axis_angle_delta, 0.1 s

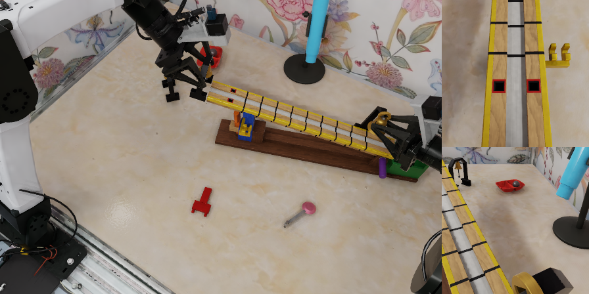R 531 -172 137, 22 96 -14, 97 -21 8, 27. L 415 176 196, 21 -58 -79, -94 -33 -1, 63. Camera -7 -140 714, 46 30 -83, 54 -84 -1

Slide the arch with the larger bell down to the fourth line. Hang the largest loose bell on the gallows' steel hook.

right position: -0.2 0.1 -0.3; rotation: 0.20 0.95 0.23 0.9; gripper: 0.0
left position: -0.4 0.0 0.1; rotation: 0.08 0.66 0.75 0.7; gripper: 2.2
